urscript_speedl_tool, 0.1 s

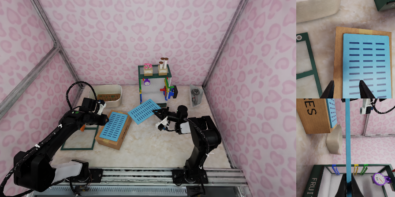R 44 725 494, -94 4 34, -2 -100 5, 6. L -277 736 437, 24 87 44, 96 -14 -23, 41. Camera 880, 0 77 64, 100 0 0

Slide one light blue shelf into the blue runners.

speedl(in_tool([-0.049, 0.009, -0.092, 0.02, -0.74, 0.06]), a=5) # right
rq_move(255) # right
speedl(in_tool([0.000, 0.000, 0.000, 0.01, 0.02, -0.03]), a=5) # left
rq_move(143) # left
